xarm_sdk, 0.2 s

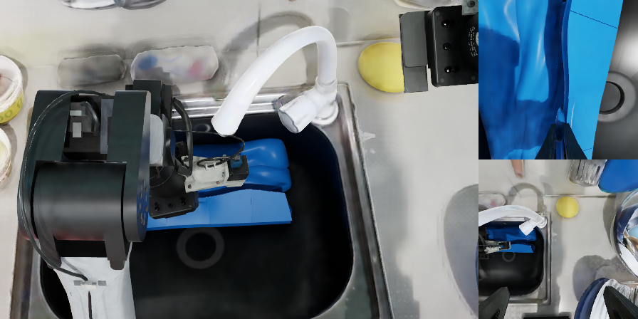R 273 -204 460, 48 -2 -88, -1 -100 1, 92. L 329 83 63, 12 -23 -97, -99 -5 -11, 9. Camera -74 39 971, 45 -4 -89, -10 -100 0
right.set_servo_cartesian([273.0, -203.7, 459.9, 179.1, -28.7, -0.2])
right.set_gripper_position(850)
left.set_servo_cartesian([329.3, 82.6, 63.3, -173.2, -13.3, -88.5])
left.set_gripper_position(85)

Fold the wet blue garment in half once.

right.set_servo_cartesian([273.1, -203.7, 459.9, 179.1, -28.7, -0.2])
left.set_servo_cartesian([332.2, 81.6, 67.3, -172.2, -13.6, -88.8])
left.set_gripper_position(0)
